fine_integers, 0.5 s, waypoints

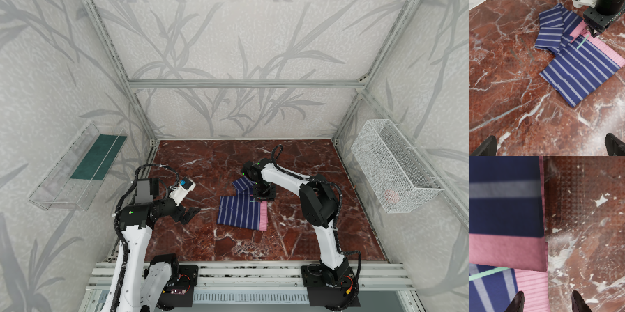R 300 -90 45, -5 -22 -97, -10 -97 22, 38. L 214 227 214, 51 -53 -68, -71 -70 0, 93. Camera -114 49 887, 63 1 -77, 1 -100 -1
30033,-8992,4466,29125,-1499,-523,3830,21449,22685,21406,24197,-10087,10579,9280

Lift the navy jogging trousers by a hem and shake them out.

29916,-8867,2553,29209,-1592,-504,3784,21448,22681,21407,24196,-10087,10578,9280
